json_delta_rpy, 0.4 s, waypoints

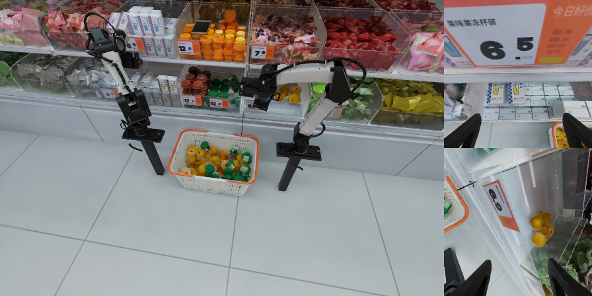R 143 -206 572, 70 -9 -71, 67 -29 69, 68. L 192 442 686, 83 -2 -55, -2 -100 1, 94. Camera -677 -130 1198, 62 10 -78, 15 -99 -1

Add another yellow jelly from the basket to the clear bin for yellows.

{"right": {"position": {"x": -13.4, "y": 2.1, "z": 9.9}, "rotation": {"roll": 1.3, "pitch": 1.0, "yaw": 0.2}, "grip": 0.73}, "left": {"position": {"x": 0.0, "y": -0.2, "z": 0.2}, "rotation": {"roll": 0.0, "pitch": -0.1, "yaw": 0.0}}}
